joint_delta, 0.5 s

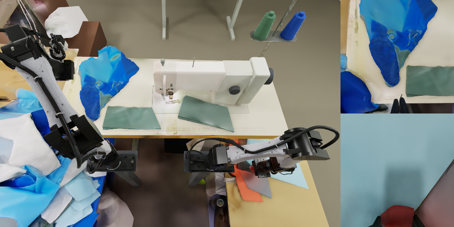R joints -90 143 54 -2 -5 -5, 18 -516 34, 10 1 -100, -99 -9 -10, 32. L joints 35 78 97 -83 18 31, 257 341 544, 52 0 -85, 1 -100 0, 0. Camera -193 -32 1077, 47 0 -88, 1 -100 1

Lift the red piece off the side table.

R488409451440523485496 L500500500500500500524
